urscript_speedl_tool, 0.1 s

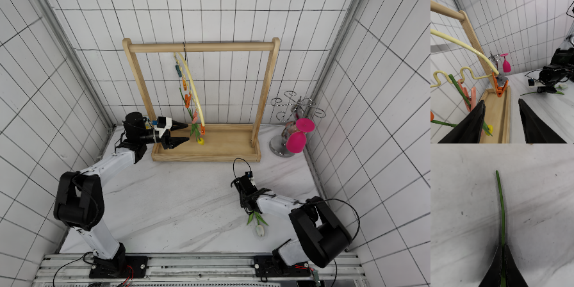R 169 864 407, 18 85 50, 98 -20 -1, 3. L -116 572 538, 99 1 16, 15 31 -94, 53. Camera 879, 0 76 64, 100 0 0

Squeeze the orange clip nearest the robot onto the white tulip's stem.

speedl(in_tool([0.019, 0.001, -0.028, 0.00, 0.00, 0.00]), a=5) # right
rq_move(255) # right
speedl(in_tool([0.000, 0.000, 0.000, 0.00, 0.00, 0.00]), a=5) # left
rq_move(108) # left
